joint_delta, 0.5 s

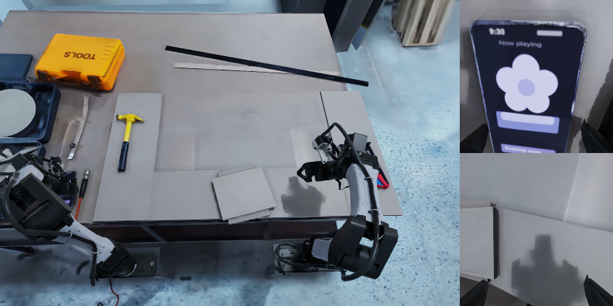R joints -20 79 59 -58 -26 -27, 276 -330 140, 34 36 -87, 23 -93 -29, 91. L joints 46 109 69 -39 0 37, 260 586 24, 13 14 -98, 17 -98 -12, 91. Camera -88 -24 985, 46 -3 -89, -3 -100 1

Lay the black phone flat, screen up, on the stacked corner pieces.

R500500500500500500501 L500511497528506518501
